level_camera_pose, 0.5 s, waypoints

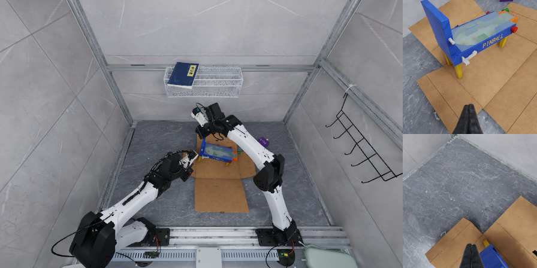R -18 657 565, -58 70 42, 68 14 72, 0. L -46 736 407, 52 59 62, 69 14 -71, 0. Camera 889, 1 77 64, 100 -1 0
R495664391442570542568514572000 L489684352552559562569514429000

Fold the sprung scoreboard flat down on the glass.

R497671390449576540571512569000
